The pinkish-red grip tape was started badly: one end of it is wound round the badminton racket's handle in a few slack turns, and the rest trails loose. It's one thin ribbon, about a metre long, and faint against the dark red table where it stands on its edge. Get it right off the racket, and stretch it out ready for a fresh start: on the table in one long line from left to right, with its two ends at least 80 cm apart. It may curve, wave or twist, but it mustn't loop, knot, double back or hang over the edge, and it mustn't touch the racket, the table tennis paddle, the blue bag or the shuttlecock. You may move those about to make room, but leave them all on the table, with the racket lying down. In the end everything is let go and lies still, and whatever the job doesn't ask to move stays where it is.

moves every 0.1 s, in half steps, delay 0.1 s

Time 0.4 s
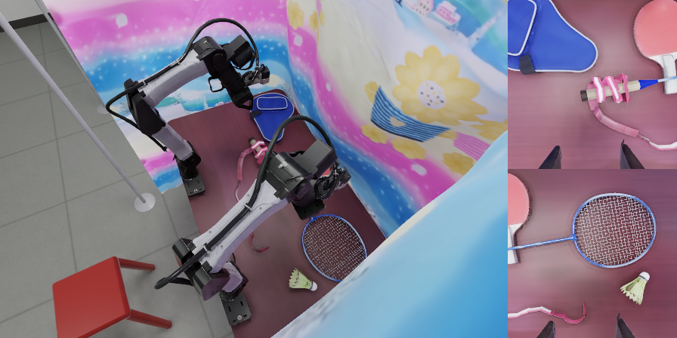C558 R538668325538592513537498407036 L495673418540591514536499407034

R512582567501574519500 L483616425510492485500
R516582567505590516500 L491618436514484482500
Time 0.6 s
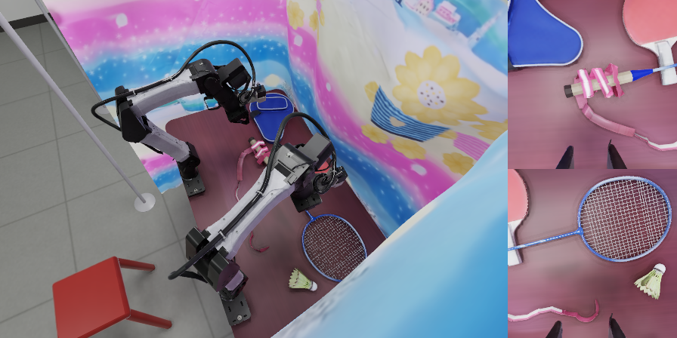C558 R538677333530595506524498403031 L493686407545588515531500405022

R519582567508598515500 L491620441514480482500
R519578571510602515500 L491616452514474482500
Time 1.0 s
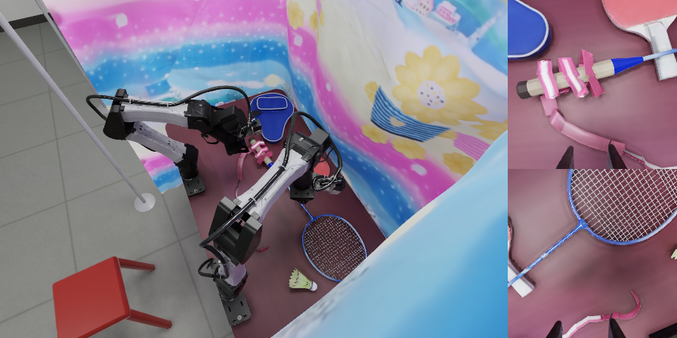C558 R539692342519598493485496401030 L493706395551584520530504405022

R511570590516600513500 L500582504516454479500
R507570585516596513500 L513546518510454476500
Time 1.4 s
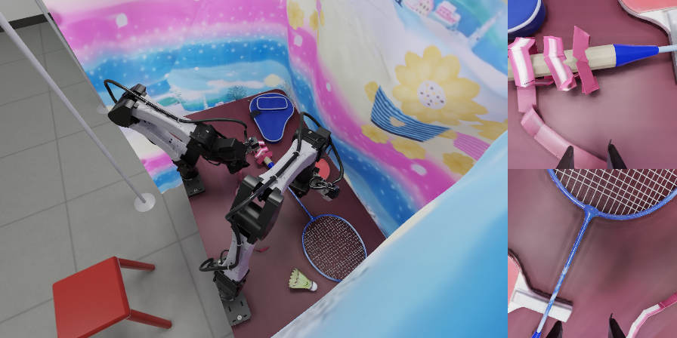C558 R540707353505599489443494418030 L494721392554578532544506411022

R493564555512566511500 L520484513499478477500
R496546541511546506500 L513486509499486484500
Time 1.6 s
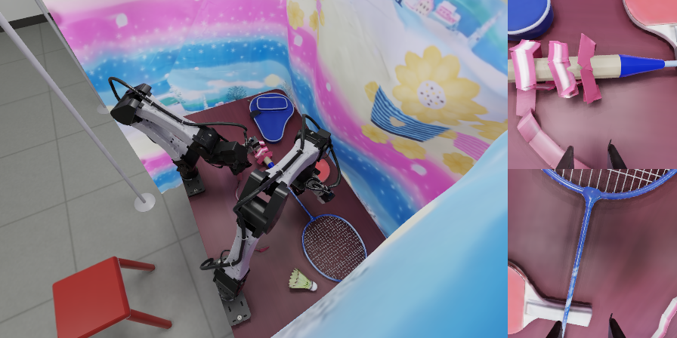C558 R540713358501600492429495430030 L496721393556575536550504414022

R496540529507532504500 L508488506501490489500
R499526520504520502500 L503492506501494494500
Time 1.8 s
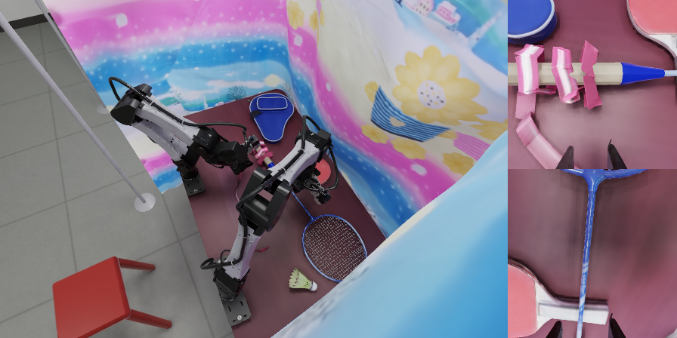C558 R540716362499600496421496438030 L497720393557573537553502415022

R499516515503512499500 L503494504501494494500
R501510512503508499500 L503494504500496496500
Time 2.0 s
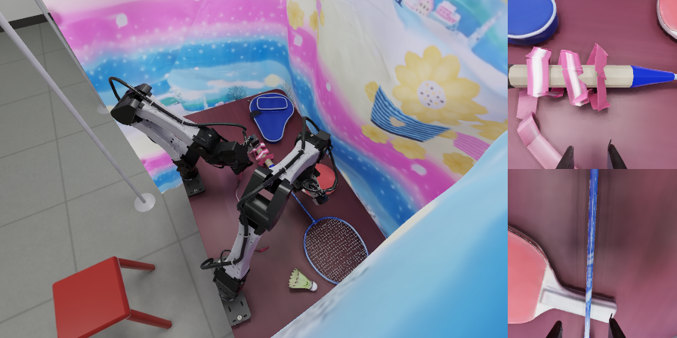C558 R540718363498600497419497442030 L497720394557573537553502415022

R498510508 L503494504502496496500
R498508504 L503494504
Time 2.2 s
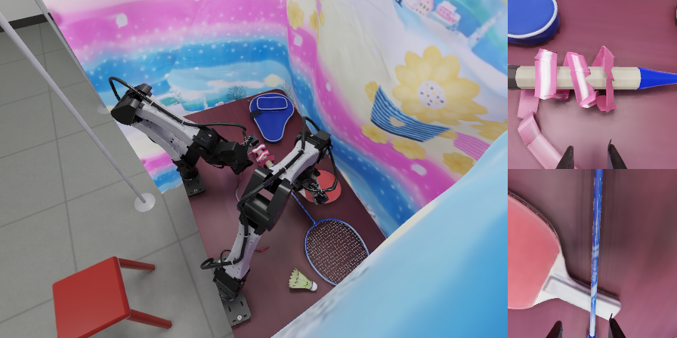C558 R540718364499600498418498443030 L497720394557573538554502416022

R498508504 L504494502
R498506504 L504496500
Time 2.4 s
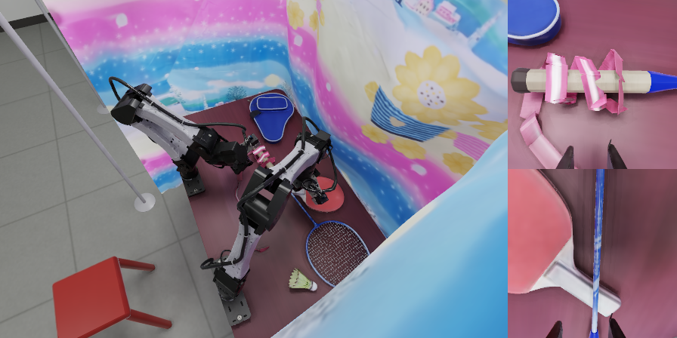C558 R540718364498600498418498443030 L497720394557572539554502416022

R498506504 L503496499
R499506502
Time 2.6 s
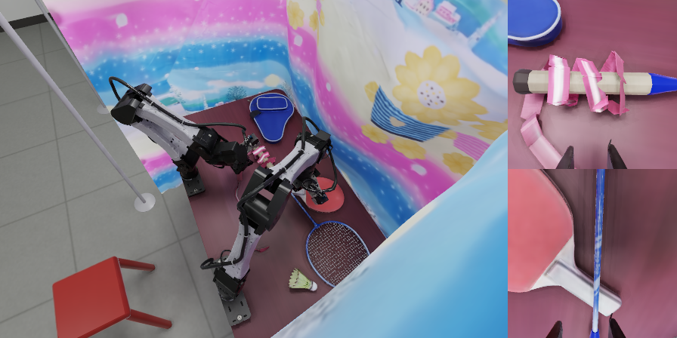C558 R540718364499600499417498444030 L497720394558572539555502416022

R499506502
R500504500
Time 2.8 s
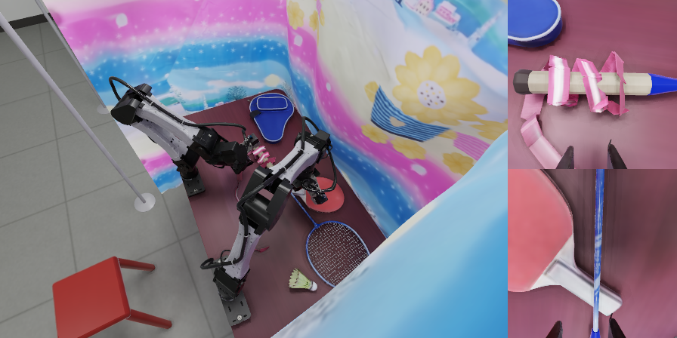C558 R540718364499600499417498444030 L497720394558572539555502416022

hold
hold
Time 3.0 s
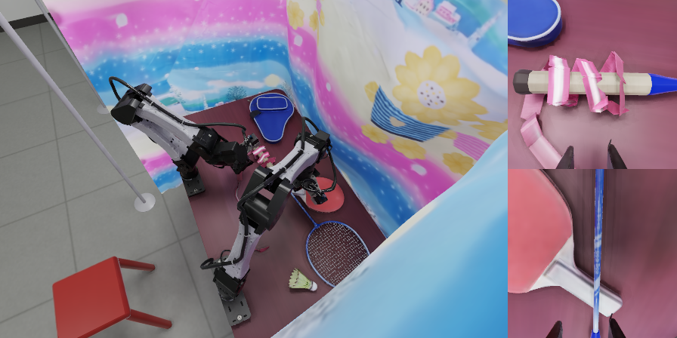C558 R540719364498600498417498444030 L497720394558572539555502416022

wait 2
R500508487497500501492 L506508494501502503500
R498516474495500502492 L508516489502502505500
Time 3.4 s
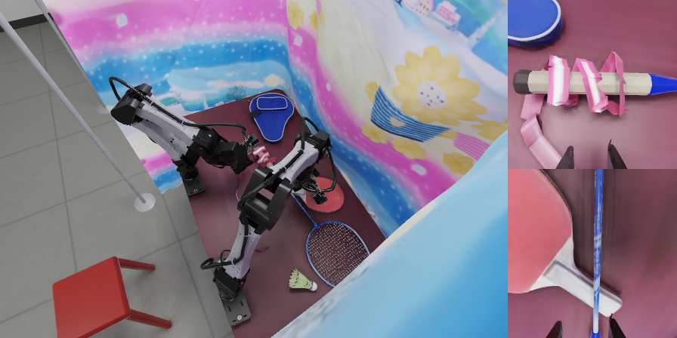C558 R540719364498600498417498444028 L497720394558572539555502416022

R501530455494502503500 L521526482503502506500
R507534445495502502500 L531532476502502508500
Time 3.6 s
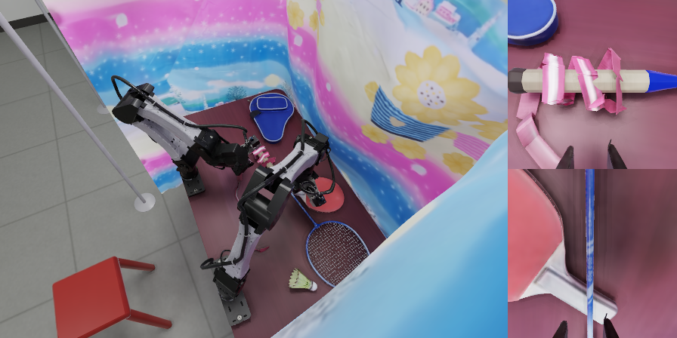C558 R538722362496600496417495445023 L497722393557573539554503416022

R513528455 L535524485500496500500
R522516471505498496500 L539514496497492494500
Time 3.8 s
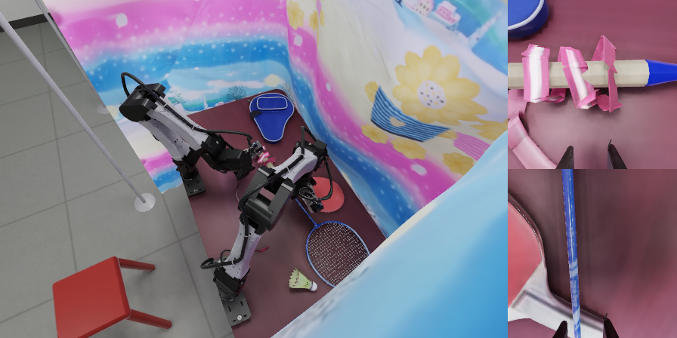C558 R537728358494600492417491445023 L499727391553575540553508415022

R524508490509496491500 L541504504497492489500
R519508494508496493500 L535508512498494492500
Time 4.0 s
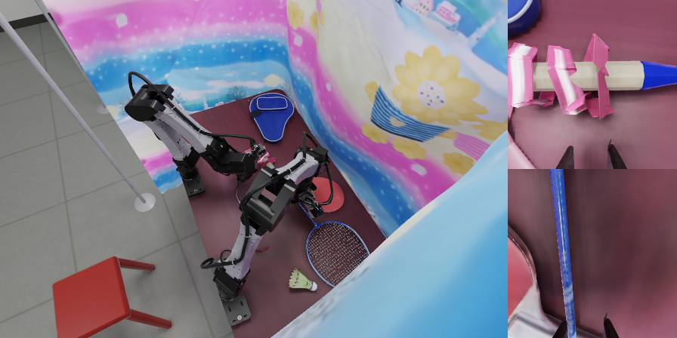C558 R538732357495600494417492445023 L502729390554574540554506416022

R514508494506498494500 L532512517498496495500
R512512490 L527516517
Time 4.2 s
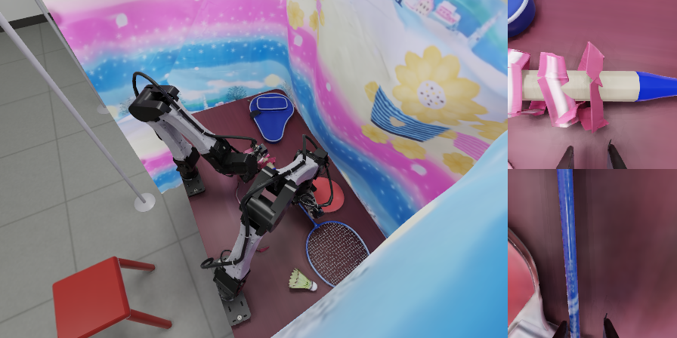C558 R539734357496600495417493444023 L504729391556573540556503417022

R514510494 L519518510
R516508495505500496500 L518514505499506502500
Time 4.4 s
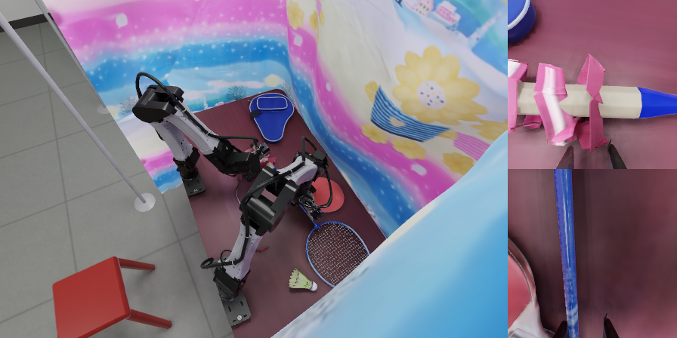C558 R539735357496600495417494444023 L507730392556572541557503418022

R517502498 L518506500498508499500
R514500494 L515500497498508499500
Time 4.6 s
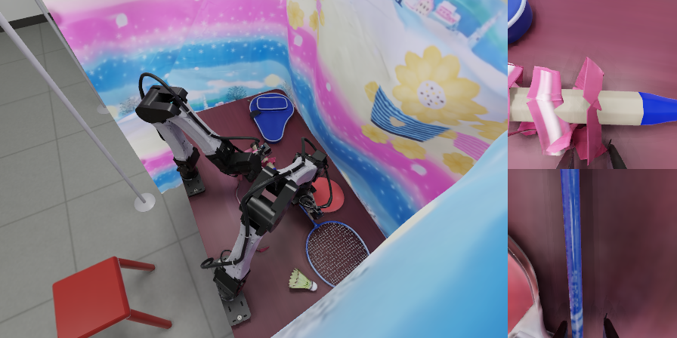C558 R539736357497600497417496444023 L509731393558571541557502418022

R514496494 L506504497499506502500
R514496494 L503504499
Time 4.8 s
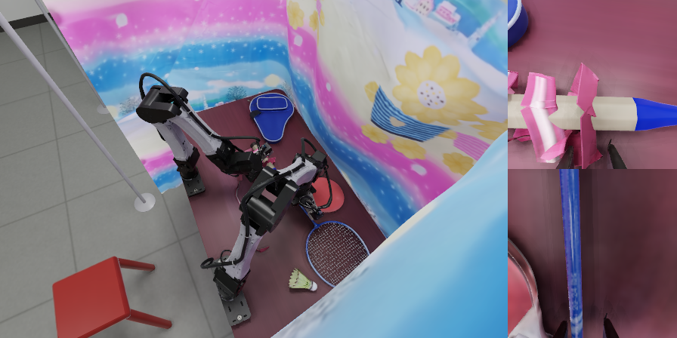C558 R539736357497600497417496444023 L509731393558571540556502417022

R514496494 L503504499
R514496494 L503502499
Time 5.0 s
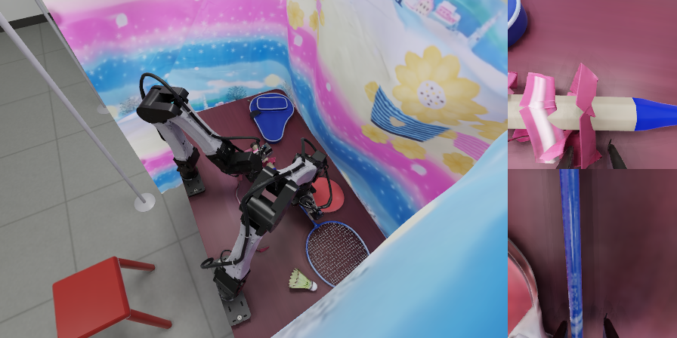C558 R539736357497600497417496444023 L509731393558571540556502417022

R513496498
R509496500 L503504499
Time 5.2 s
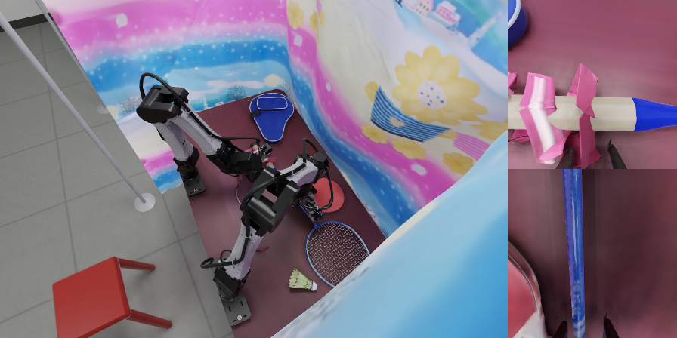C558 R540736357497600497417496444023 L509731392558571540556502417022

R505496503
R505496503
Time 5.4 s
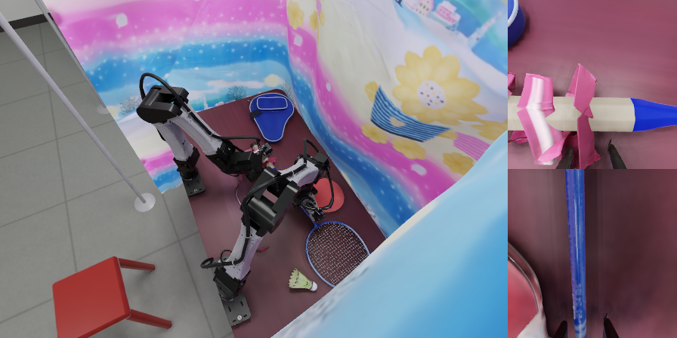C558 R540736356497600497417496444023 L510731392558571540555501416022

R505496503
R505496503
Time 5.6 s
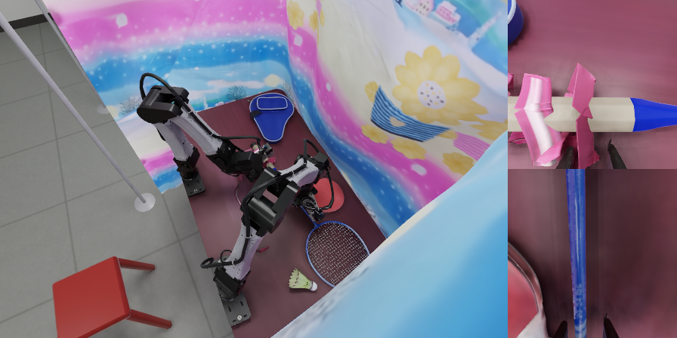C558 R541736356497600497417496444023 L510731392558572539554502416022

R504496505
R503496504
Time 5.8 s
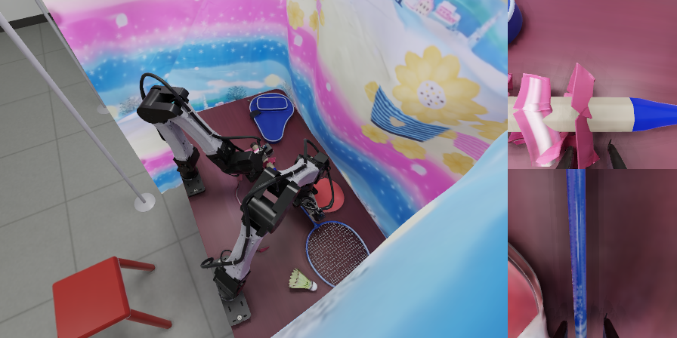C558 R541736356498600497417496444023 L510731392558572539554502416022

R501498503
hold
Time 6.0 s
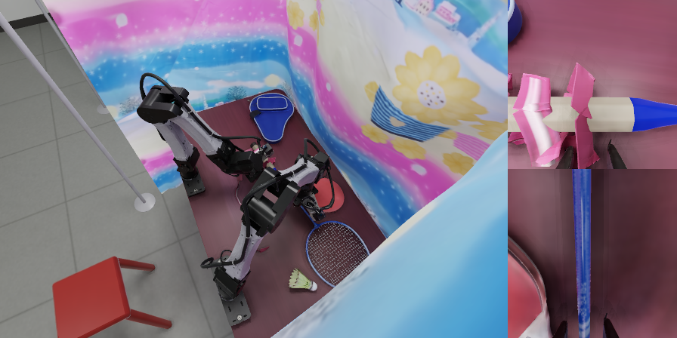C558 R541736357498600497417497444023 L510731392558572539554502416022

hold
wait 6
R500500500501498498477 L500500500500500500495
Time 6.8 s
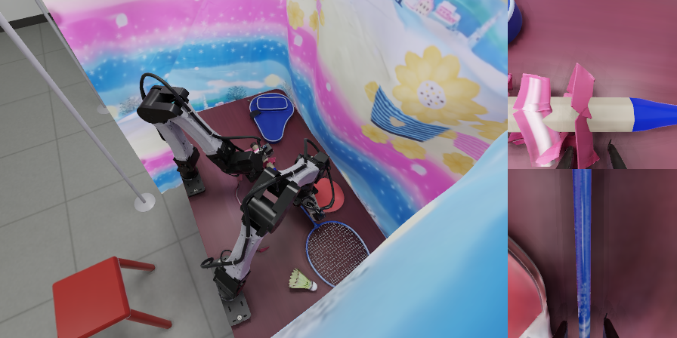C558 R541736357498600497417497444023 L510731392558572539554502416022

R500498500501498498477 L499500502500500500495
R500500500501500498494 L499500502500500500495
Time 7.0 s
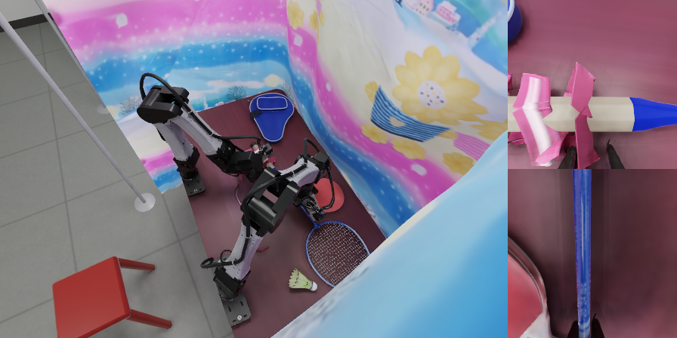C558 R541736357498600498417497444007 L510731392558572539554502416018

R498500499500500500494 L500500500500500500495
R498500499500500500494 L498500499500500500495
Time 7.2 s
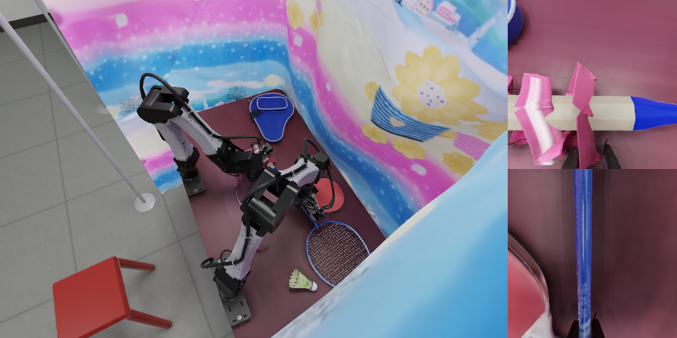C558 R541736357498600498417497444007 L510731392558572539554501416016

L498500499500500500495
L498500499500500500495
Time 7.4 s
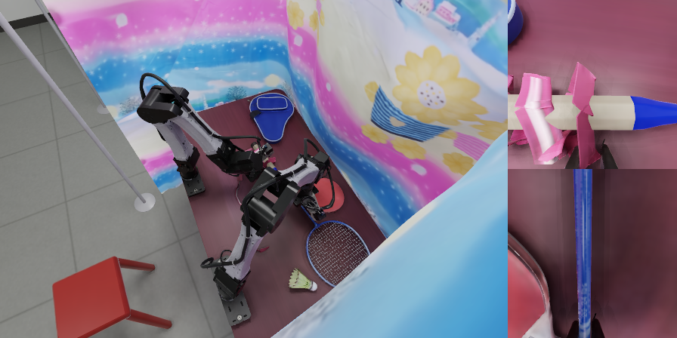C558 R541736357499600498417497444007 L510731392558572539554501416011

L498500499500500500495
L498500499500500500495
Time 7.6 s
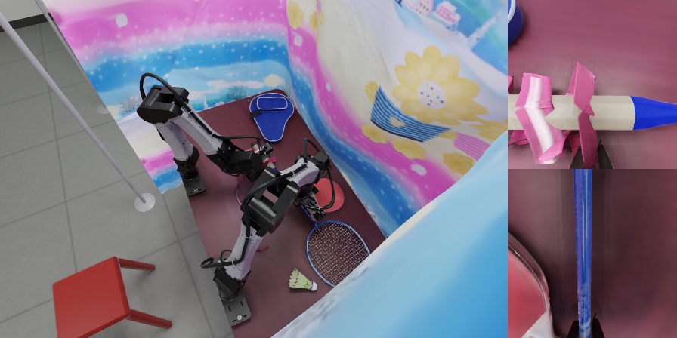C558 R541736357499600498417497444007 L510731392558572539554501416007

L498500499500500500495
L500500500500500500495
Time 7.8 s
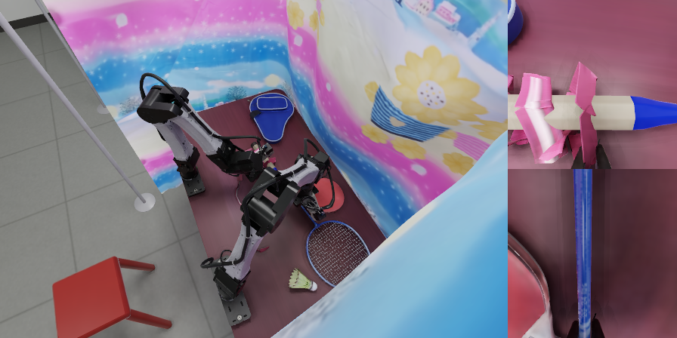C558 R541736357499600498417497444007 L510731392558572539554501416006

L500500500500500500495
L500500500500500500509
hold
R498498499 L500498500
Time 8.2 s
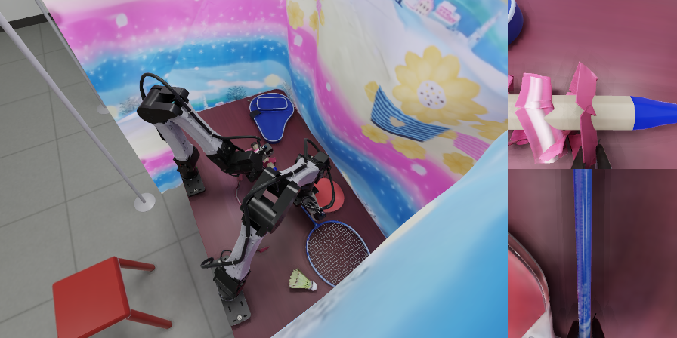C558 R541736357499600498417497444007 L510731392558572539554501416006

R498496499
R503482506500498496494 L503490499497500496500
R507466513501498494494 L505480498495500493500
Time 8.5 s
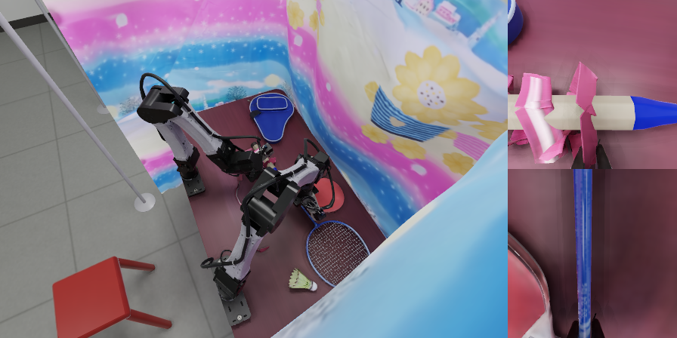C558 R541736357499600498417497444007 L510731392558572539554501416006

R512446516497498489494 L508470498490500490500
R517426520497498485494 L509466496486500488500
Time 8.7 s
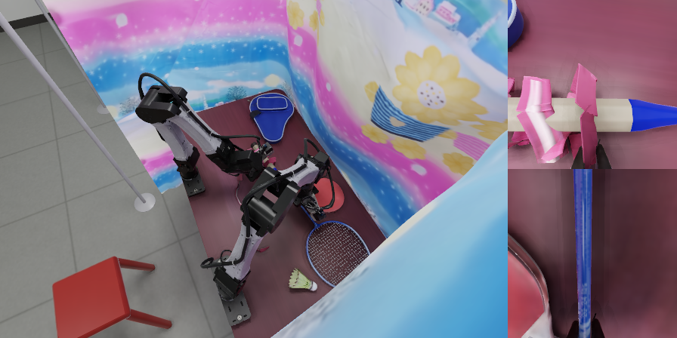C558 R541735356498600496417496444007 L510730392559571538554500416006

R521414525495500479494 L510462494482500486500
R518412517492502480494 L512458490481500485500
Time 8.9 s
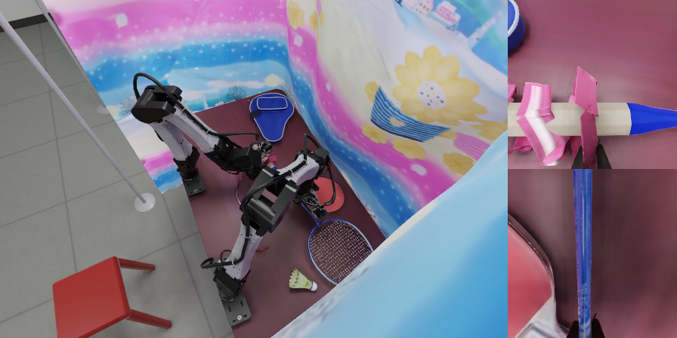C558 R542731357500600493418496443007 L510727392561570536554496416006

R520408513491502479494 L513450493479498484500
R521410511492504477494 L517442493479498484500
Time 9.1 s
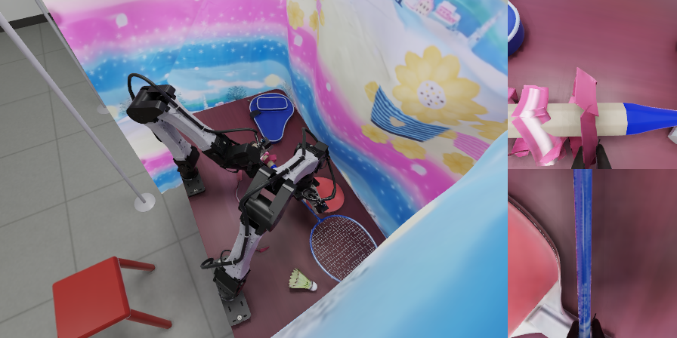C558 R542726357503599489418496443007 L510724392563570533554491416006

R519418508491504479494 L522436496478498482500
R515428501490504481494 L527430496478498482500
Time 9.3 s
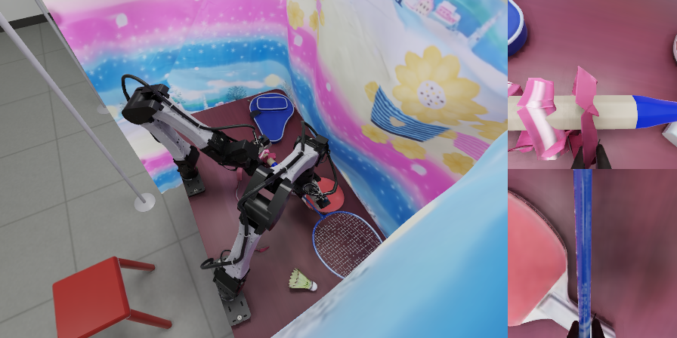C558 R542720357506599485418497443007 L510722392564570531554487417006

R512448495490504485494 L521440507481498485500
R508464489490504490494 L516448513483498489500
